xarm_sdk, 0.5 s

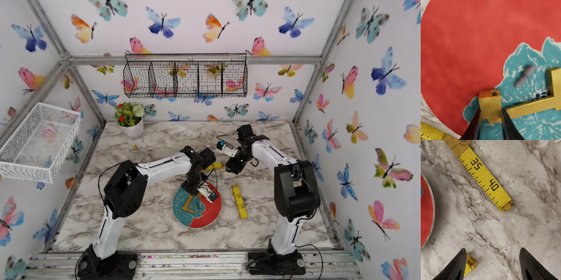R 379 -163 90, 20 35 -91, 85 -53 -2, 61. L 276 -8 39, -4 -4 -100, -76 65 0, 24. Camera -121 -63 884, 63 -1 -77, -1 -100 0
right.set_servo_cartesian([378.8, -163.0, 90.0, -178.8, -23.8, 57.5])
right.set_gripper_position(561)
left.set_servo_cartesian([276.2, -7.6, 38.6, 179.9, -3.4, -130.7])
left.set_gripper_position(223)

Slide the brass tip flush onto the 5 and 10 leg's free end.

right.set_servo_cartesian([379.1, -163.0, 90.1, -178.9, -23.9, 57.5])
right.set_gripper_position(569)
left.set_servo_cartesian([289.9, 66.0, 82.7, 180.5, -3.2, -108.9])
left.set_gripper_position(161)
